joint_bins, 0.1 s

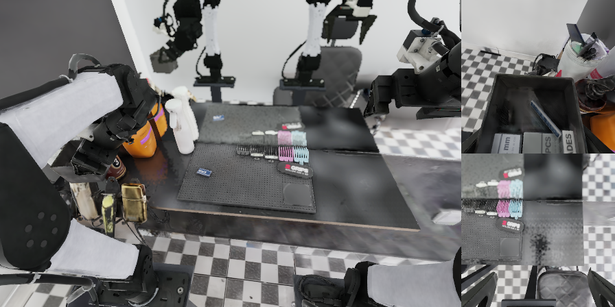R joints -13 77 98 -84 -5 -10, 275 -277 307, 47 -1 -88, -2 -100 0, 92. L joints 2 82 70 -83 -54 -99, 214 375 218, -7 81 -58, 99 13 6, 82. Camera -79 -4 559, 68 10 -73, 9 -99 -5

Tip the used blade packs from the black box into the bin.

128 128 128 128 128 128 255 140 127 126 132 128 132 190
